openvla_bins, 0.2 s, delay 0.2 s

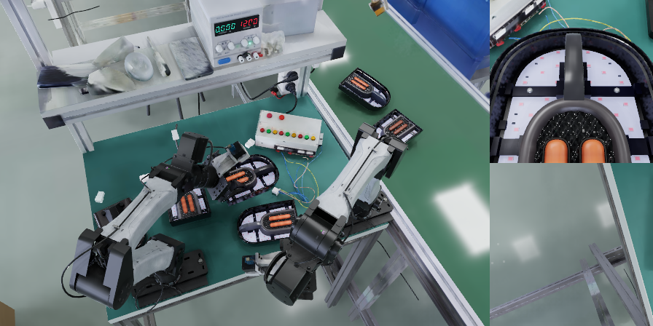R 99 248 886, -12 49 86, 2 -87 50, 78. L -20 41 1058, 69 7 72, 44 75 -50, 64. Camera 1031, 0 -59 -81

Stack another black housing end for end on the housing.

128 128 128 128 128 128 213 137 141 120 124 134 141 64
